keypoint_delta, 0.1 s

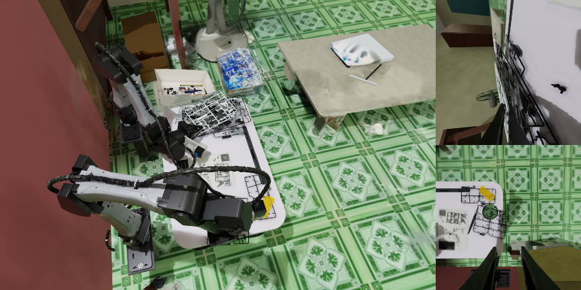R 36 729 207, 39 92 9, 23 -1 -97, 39. L -68 909 649, 76 28 59, -23 96 -17, 9. Camera 1223, 0 85 53, 100 0 0

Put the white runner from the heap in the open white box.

R500500500499500504501500495 L500500500501496501499504499
